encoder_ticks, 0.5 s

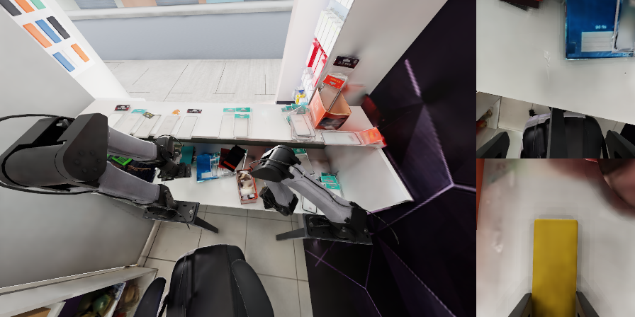R joints 62 158 32 58 18 40, 160 -112 14, 43 15 -89, 32 -95 -1, 38. L joints 12 83 19 -18 1 -2, 175 353 195, 13 3 -99, 25 -97 0, 88. Camera -82 5 803, 53 10 -84, 11 -99 -5
2752,3851,2415,2705,2251,2498,38,2186,2996,2266,1849,2055,2026,88

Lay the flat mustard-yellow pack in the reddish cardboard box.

2749,3681,2330,2530,2251,2496,0,2186,2996,2266,1849,2055,2026,88
